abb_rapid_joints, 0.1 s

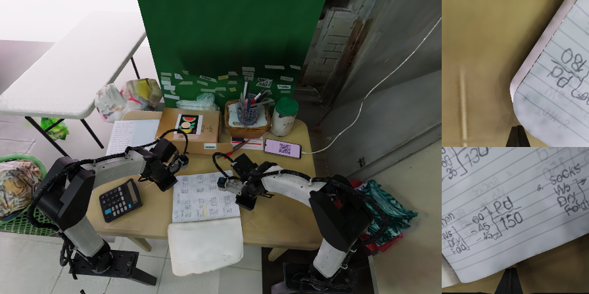R joints 42 104 63 -40 -9 -30, 237 -100 25, 0 21 -98, 96 -28 -6, 0. L joints -28 101 59 -37 2 18, 294 186 23, 14 -12 -98, -72 -70 -2, 0. Camera -98 -39 877, 56 3 -83, 7 -100 1
T_ROB_R: MoveAbsJ [42.5,104.1,62.9,-40.3,-8.8,-30.2], vmax, fine, tool0;
T_ROB_R: g_MoveTo 0.0;
T_ROB_L: MoveAbsJ [-27.8,100.9,58.8,-37.1,2.4,17.5], vmax, fine, tool0;
T_ROB_L: g_MoveTo 0.0;

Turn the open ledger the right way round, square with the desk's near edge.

T_ROB_R: MoveAbsJ [43.6,99.2,55.0,-39.6,-8.2,-26.5], vmax, fine, tool0;
T_ROB_L: MoveAbsJ [-30.8,106.3,65.1,-34.9,1.3,14.1], vmax, fine, tool0;
